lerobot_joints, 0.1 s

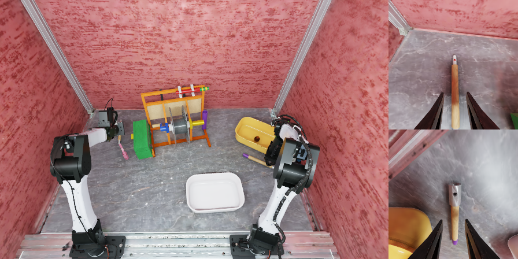R joints -21 117 86 -60 0 100, 351 -436 45, -2 0 -100, -87 50 1, 38. L joints 3 124 82 -3 -4 -4, 560 354 50, 70 12 -71, 17 -99 0, 39. Camera -131 -60 883, 63 -1 -77, -1 -100 0
{"right_j1.pos": -20.6, "right_j2.pos": 116.7, "right_j3.pos": 85.7, "right_j4.pos": -60.3, "right_j5.pos": -0.2, "right_j6.pos": 99.6, "right_grip.pos": 41, "left_j1.pos": 3.4, "left_j2.pos": 123.8, "left_j3.pos": 82.2, "left_j4.pos": -2.9, "left_j5.pos": -4.0, "left_j6.pos": -4.4, "left_grip.pos": 42}

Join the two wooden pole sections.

{"right_j1.pos": -20.7, "right_j2.pos": 116.3, "right_j3.pos": 83.9, "right_j4.pos": -58.8, "right_j5.pos": -0.3, "right_j6.pos": 99.2, "right_grip.pos": 41, "left_j1.pos": 3.3, "left_j2.pos": 125.8, "left_j3.pos": 82.3, "left_j4.pos": -2.7, "left_j5.pos": -4.1, "left_j6.pos": -4.4, "left_grip.pos": 41}
